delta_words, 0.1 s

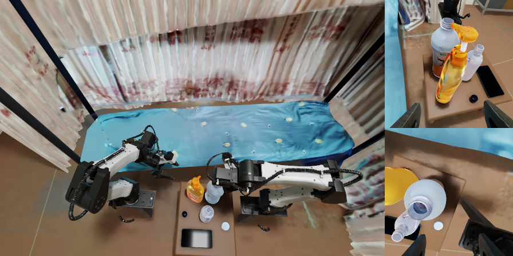R 179 789 252, -1 96 29, 95 -8 29, 57. L -68 824 309, 84 46 -28, -24 -14 -96, 69. Camera 1385, 2 83 55, 100 -2 0

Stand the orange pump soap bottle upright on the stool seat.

R right 0 tipaway 0 open 1 L left 1 down 1 near 2 tipaway 0 open 1
